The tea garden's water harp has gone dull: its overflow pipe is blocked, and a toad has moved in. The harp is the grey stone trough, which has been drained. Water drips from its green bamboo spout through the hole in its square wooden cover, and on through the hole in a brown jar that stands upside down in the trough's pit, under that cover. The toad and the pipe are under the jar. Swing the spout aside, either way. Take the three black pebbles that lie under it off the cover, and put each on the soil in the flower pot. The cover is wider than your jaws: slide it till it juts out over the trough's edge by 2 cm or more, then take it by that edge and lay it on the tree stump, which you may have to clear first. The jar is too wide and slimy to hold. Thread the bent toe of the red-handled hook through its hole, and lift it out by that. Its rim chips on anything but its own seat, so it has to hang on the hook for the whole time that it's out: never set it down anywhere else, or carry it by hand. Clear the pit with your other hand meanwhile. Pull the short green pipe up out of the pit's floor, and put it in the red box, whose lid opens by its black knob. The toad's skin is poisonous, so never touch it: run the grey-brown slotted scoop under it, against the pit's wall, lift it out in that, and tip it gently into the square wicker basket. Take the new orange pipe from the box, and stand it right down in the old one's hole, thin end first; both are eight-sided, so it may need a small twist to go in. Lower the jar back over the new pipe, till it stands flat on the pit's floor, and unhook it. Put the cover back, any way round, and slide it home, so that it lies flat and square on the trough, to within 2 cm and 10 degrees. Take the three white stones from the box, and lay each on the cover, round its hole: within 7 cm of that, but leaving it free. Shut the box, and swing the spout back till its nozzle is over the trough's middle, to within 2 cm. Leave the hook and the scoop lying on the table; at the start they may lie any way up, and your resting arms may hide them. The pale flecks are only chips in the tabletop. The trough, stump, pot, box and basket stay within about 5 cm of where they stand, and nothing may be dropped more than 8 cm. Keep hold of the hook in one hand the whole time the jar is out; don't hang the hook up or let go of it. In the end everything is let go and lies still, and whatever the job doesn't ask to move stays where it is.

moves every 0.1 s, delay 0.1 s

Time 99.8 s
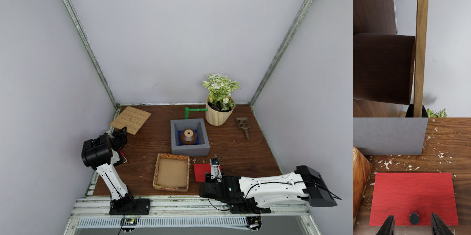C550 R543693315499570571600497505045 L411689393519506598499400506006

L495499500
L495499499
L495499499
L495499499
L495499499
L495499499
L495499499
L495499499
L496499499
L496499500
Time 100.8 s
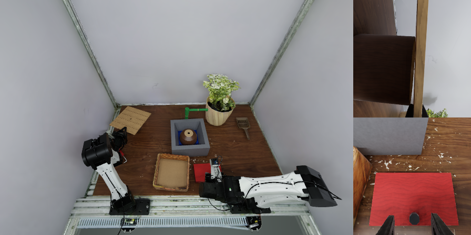C550 R543693315499570571600497505045 L410689392518506598499400506006

L498499500
hold
L499499500500500500540
L499499500500500500540
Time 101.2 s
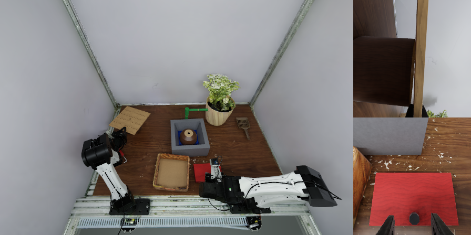C550 R543693315499570571600497505045 L409689392517506598499400506018

L501499500500501500540
L504499500500502500517
L505499500500502500511
L505499500
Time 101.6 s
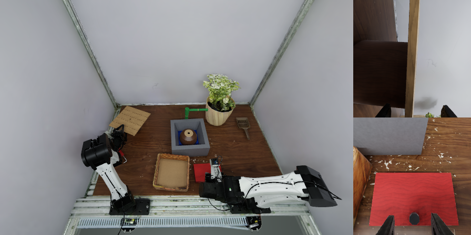C550 R543693315499570571600497505045 L408689392515506599499400506061

L505499500
L506499500
L506499500500503500500
L505498492500503500500
L503498483500503500500
L502497471500503500500
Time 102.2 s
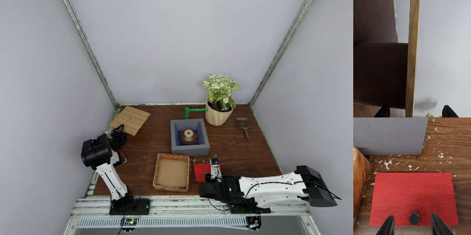C550 R543693315499570571600497505045 L407690391514507599498400508061

L502492463501504501500
L504478463503506502500
L505468465504506502500
L507459474505507503500
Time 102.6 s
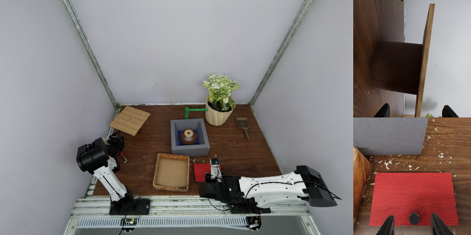C550 R543693315499570571600497505045 L404690381512509599496401510061

L509459481503507502500
L511469488501507501500
L512481490498506499500
L512496493496506497500
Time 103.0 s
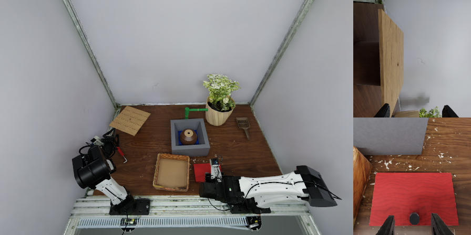C550 R543693315499570571600497505045 L403675375513503599501400503061

L511502495496505497500
L510503496497505498500
L509501496499504499500
L509498496500504500500
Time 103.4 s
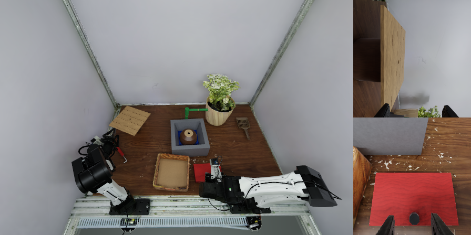C550 R543693315499570571600497505045 L403676375513506599499400506061

L509497496500504500500
L509497496500504500500
L509497496500504500500
L509496496501504500500
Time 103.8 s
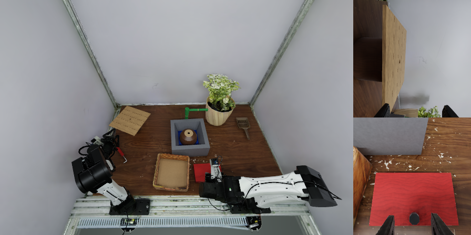C550 R543693315499570571600497505045 L403676375513507599498400507061

L509496496501504501500
L508496497501504501500
L507497498501504501500
L507497498501503500500
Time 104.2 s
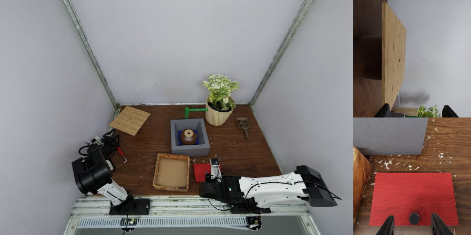C550 R543693315499570571600497505045 L404676375514506599498400507061

L506496498501503500500
L506497498
L506497498
L506497498
L506497498
L506497498
L505497498
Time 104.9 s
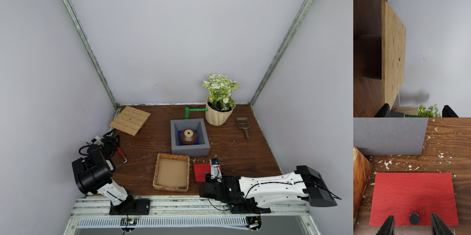C550 R543693315499570571600497505045 L405676374516506599498400507061

L504496498
L502496499
L501498500
hold
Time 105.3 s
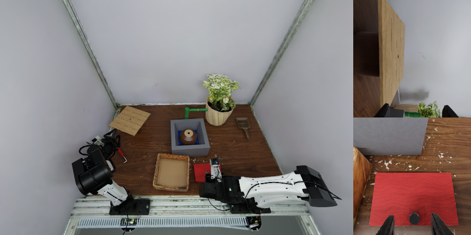C550 R543693315499570571600497505045 L406675374517506598499400506061

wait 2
R501509500
R502517500
R502526500
R500530499
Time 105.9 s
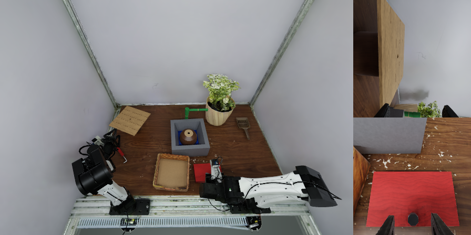C550 R544695315499570571600497505045 L406675374517505598499400506061

R497527500
R495523500
R494516501
R495513500
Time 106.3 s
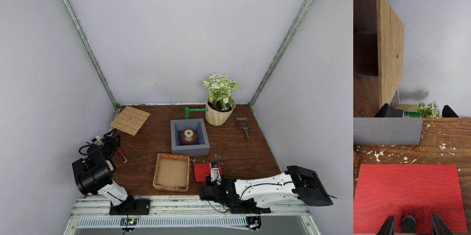C550 R545703315500571571600496504045 L406675374517505598499400506061

R496508500
R498506500
R499504500
R500505500
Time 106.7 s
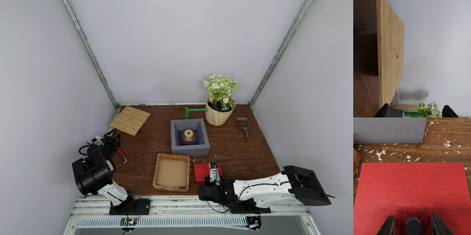C550 R543704315498570571600498504045 L406675374517505598499400506061

R501505500
R502505500
R502505500
R502505500
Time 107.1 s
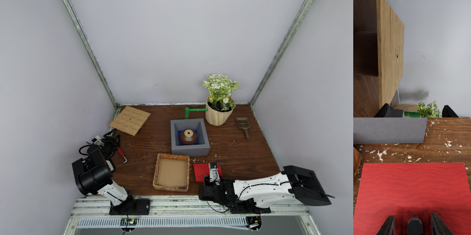C550 R543704315498570571600498504045 L406675374517505598499400506061

R502504500
R502504500
R502504500
R502504500
R502504500
R502504500
R501503499
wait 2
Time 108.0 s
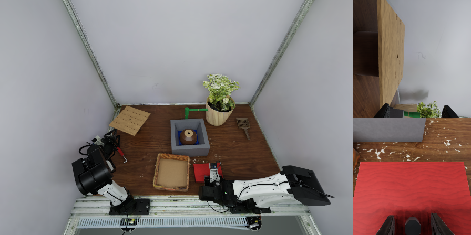C550 R544705315499570571600497504045 L406675374517505598499400506061

hold
hold
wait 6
R500500500500500500462
R500500501500500500462
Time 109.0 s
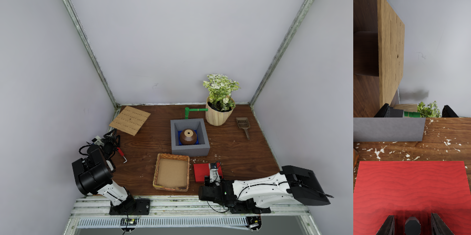C550 R544705315499571571600497504037 L406675374517505598499400506061

R500500501500500500480
R500500501500500500492
R500500501500500500492
R500500500500500500492
R503501496491498496490
R506501493482495492490
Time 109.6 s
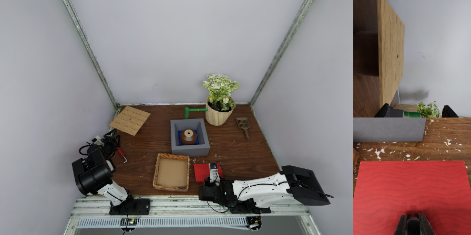C550 R544705315499571571600497504016 L406675374517505598499400506061

R505496491473494492490
R504492490467493493490
R504490490465492494490
R504489490465492495490
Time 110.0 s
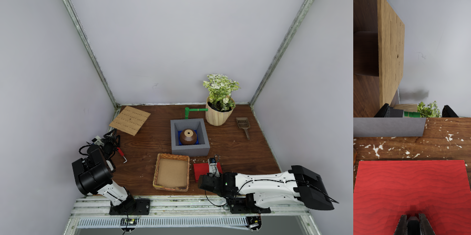C550 R543702316501583556600496504016 L406675374517505598499400506061

R504488491465492496490
R503488491466493497490
R503488492466494497490
R504487493466494498490
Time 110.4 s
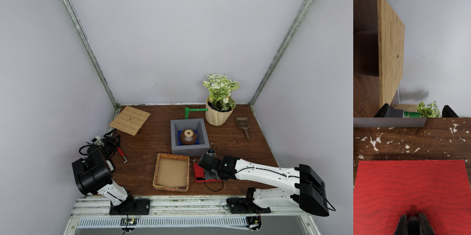C550 R543695319503596527600496506016 L406675374517505598499400506061

R503487495466495499490
R503487497467495499490
R502489502472497500490
R500490506477499500490
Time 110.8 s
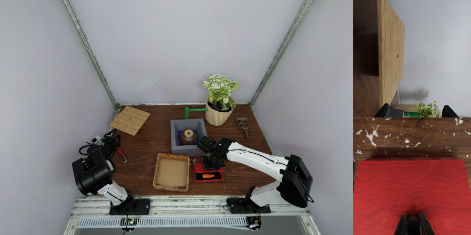C550 R543691324504600499600496507016 L406675374517505598499400506061

R500493506483500500490
R499494507487500501490
R499496504492500501490
R499497502495500501490
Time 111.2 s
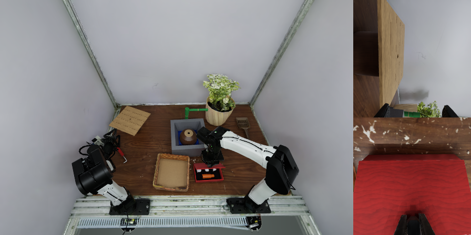C550 R543689326505599485600496507016 L406675374517505598499400506061

R499498501
hold
hold
R499498501
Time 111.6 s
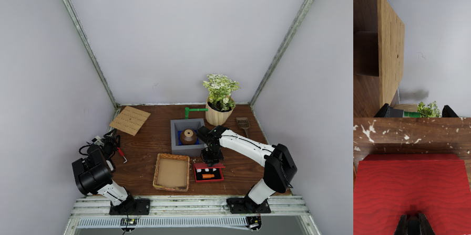C550 R543689327506599485600495507016 L406675374517505598499400506061

hold
R499499500499500501525
R499499500500500501525
R499499499500500502519
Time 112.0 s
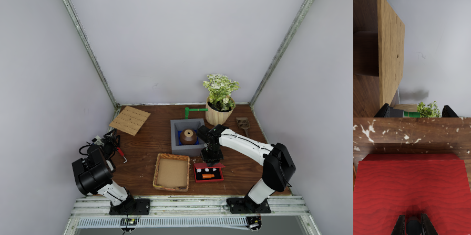C550 R543689327506598483600495507039 L406675374517505598499400506061

R499498499
R499498499
R498498499
R499493495507502500500
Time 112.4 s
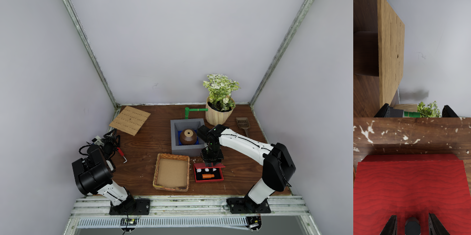C550 R543689327506598483600495507039 L406675374517505598499400506061

R501487491514504499500
R502477485523506500500
R502468480529506502500
R499474479532507504500
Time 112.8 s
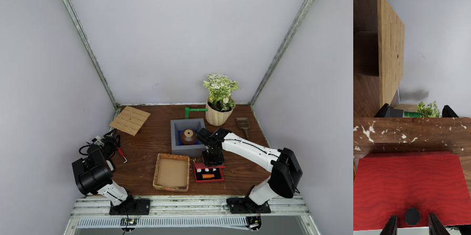C550 R543684322506600499600494505039 L406675374517505598499400506061

R498485481532507505500
R497505482529508505500
R496517486527508507500
R495524487525505507500
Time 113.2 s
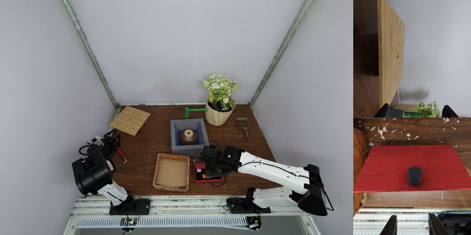C550 R543685312504596526600495504039 L406675374517505598499400506061

R493525487524501507500
R494523504520500506500
R498520521517500504500
R498508539515502505500
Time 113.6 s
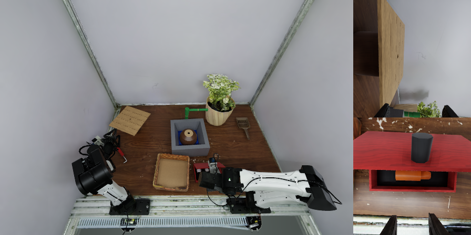C550 R544694307503591541600494508039 L406675374517505598499400506061

R495498545514500504500
R493488546512498503500
R494483544509496502500
R493482542507496501500
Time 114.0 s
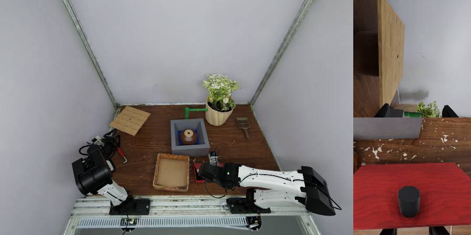C550 R545696321504587549600494502039 L406675374517505598499400506061

R491479542506497503500
R489485539505497503500
R489490535504496504500
R489492531503496503500
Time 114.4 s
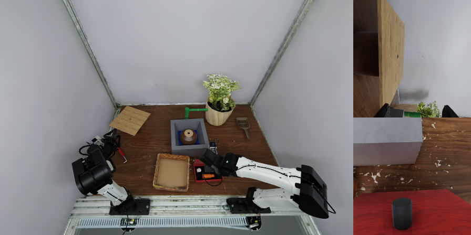C550 R545693333505586551600493501039 L406675374517505598499400506061

R488490530504496504500
R488475520504496504500
R489461511504496504500
R489453505504497505500
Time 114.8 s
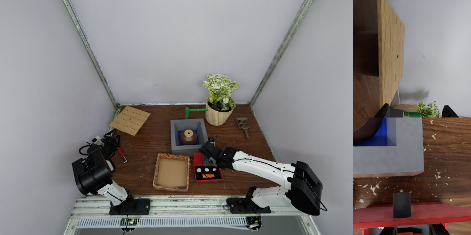C550 R544689339505586550600493503039 L406675374517505598499400506061

R493455501504498504500
R498466496502498503500
R501473495502498502500
R501481496
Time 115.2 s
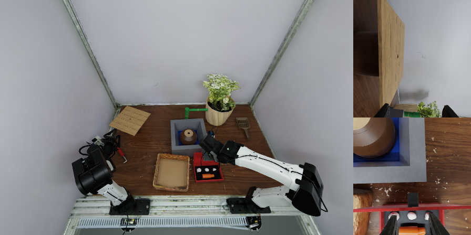C550 R542680340503585552600495504039 L406675374517505598499400506061

R500486497502499502500
R498488498502499503500
R497489499503499504500
R496489500503499504500
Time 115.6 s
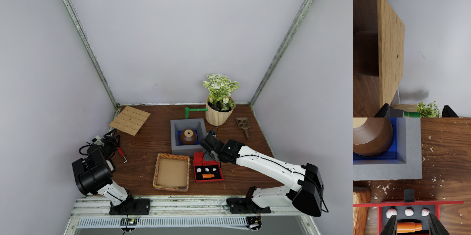C550 R543678339504586551600493504039 L406675374517505598499400506061

R496489500503499504500
R496489500503499504500
R495489501504499505500
R495489501504499505500
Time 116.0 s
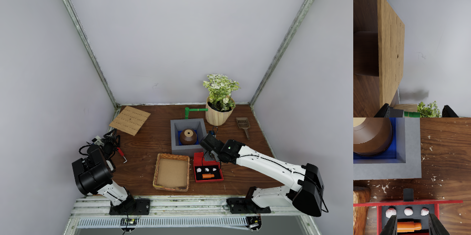C550 R543678339505586550600493504039 L406675374517505598499400506061

R495488501504499505500
R495488501504499505500
R495488501504499505500
R495488501504499505500
R492483500499490506500 L509501496496502504473
R489479499494482506500 L517502493493503507473
R487481507491472509500 L539506483492508516486
R489488514489467511500 L560513474492512523500
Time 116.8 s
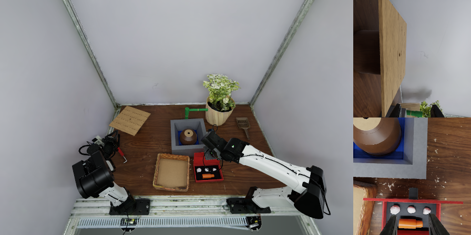C550 R542674339496587549599498512039 L408674373519509598503400508035

R492494518494462514500 L574525467491517527500
R489493521500459517500 L576529464490519528500
R487492523507457519500 L573526465493523530500
R488493523511457520500 L571525464495527532500
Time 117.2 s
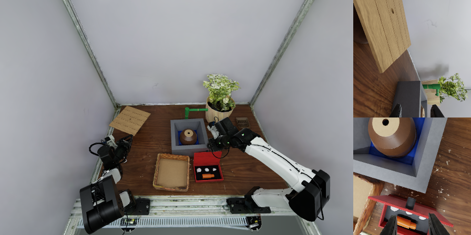C550 R545671347474588539592511537039 L433675365535518592531405508035

R490494523518456520500 L567524467498528531500
R491495524525456520500 L564523468500528529500
R492494523532457520500 L560520472502527527500
R493492523536458520500 L556515475505526525500
